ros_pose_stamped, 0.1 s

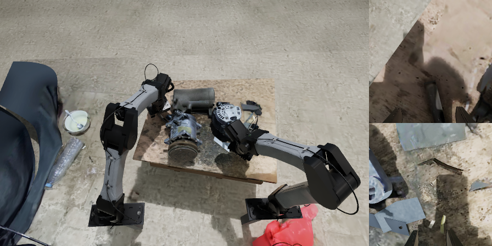R 246 -209 42, 33 -12 -94, -57 -82 -9, 30. L 458 157 42, 21 8 -97, 45 -89 3, 54. Camera -122 48 901, 51 -2 -86, -4 -100 0
right_pose: {position: {x: 0.2458, y: -0.2086, z: 0.0421}, orientation: {x: 0.937, y: -0.301, z: 0.179, w: 0.008}}
right_gripper: {position: 0.0299}
left_pose: {position: {x: 0.4582, y: 0.1570, z: 0.0425}, orientation: {x: -0.967, y: -0.229, z: -0.114, w: 0.013}}
left_gripper: {position: 0.0541}

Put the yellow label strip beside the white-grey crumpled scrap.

right_pose: {position: {x: 0.2481, y: -0.2172, z: 0.0406}, orientation: {x: 0.925, y: -0.330, z: 0.185, w: 0.020}}
right_gripper: {position: 0.0166}
left_pose: {position: {x: 0.4582, y: 0.1570, z: 0.0427}, orientation: {x: -0.967, y: -0.229, z: -0.114, w: 0.013}}
left_gripper: {position: 0.0544}
